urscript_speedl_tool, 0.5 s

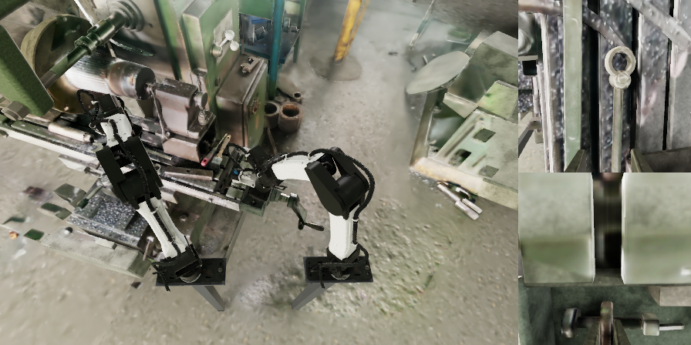R 11 911 470, -26 96 10, 33 0 95, 10. L -439 802 611, -23 90 36, 31 -29 91, 34. Camera 901, 2 85 53, 100 -3 0

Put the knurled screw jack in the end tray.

speedl(in_tool([0.002, 0.001, -0.002, -0.01, 0.01, 0.01]), a=5) # right
rq_move(190) # right
speedl(in_tool([0.000, 0.000, 0.000, 0.00, 0.00, 0.00]), a=5) # left
rq_move(161) # left
